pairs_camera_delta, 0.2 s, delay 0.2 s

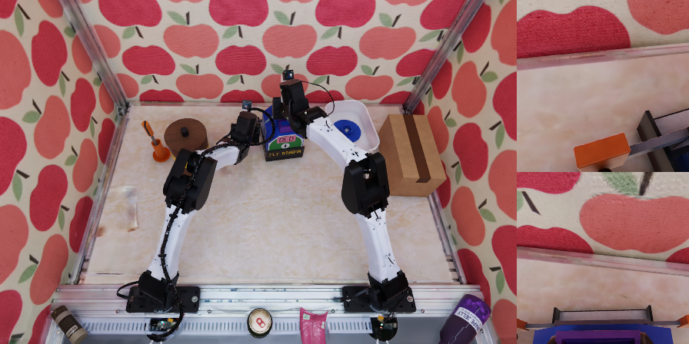R 82 -237 1059, -16 -41 90, 99 -10 13, 45. L -39 -176 1160, 9 -48 87, 99 10 -5, 0. Camera 963, 1 -51 -86

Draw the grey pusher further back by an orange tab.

R: position x=+2 y=+1 z=+2 rotation rx=-0.2 ry=+0.2 rz=-0.1 grip=+21 | L: position x=+0 y=+0 z=+0
